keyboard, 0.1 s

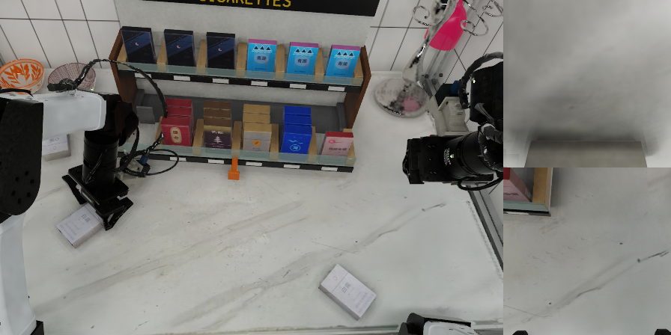R 317 521 399, -1 87 50, 100 -1 3, 70. L -276 721 412, -23 94 -26, 74 0 -67, 83. Camera 742, 4 80 59, 100 -5 0

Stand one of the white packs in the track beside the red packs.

L> d1 r1 w1 x3
